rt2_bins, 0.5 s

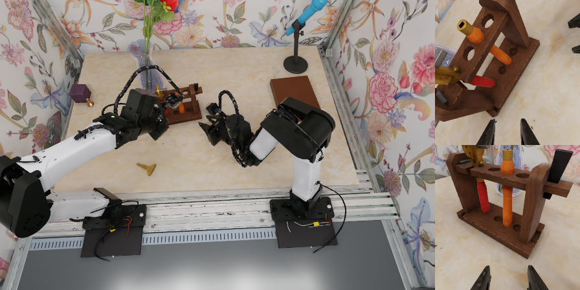R 313 2 79, 68 67 -28, 70 -71 0, 35. L 292 142 137, 64 -24 -73, -67 -64 -38, 27. Camera -191 -34 829, 47 -1 -88, -4 -100 -1

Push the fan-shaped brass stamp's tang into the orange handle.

0 128 128 128 128 128 128 157 103 143 116 171 161 83 180
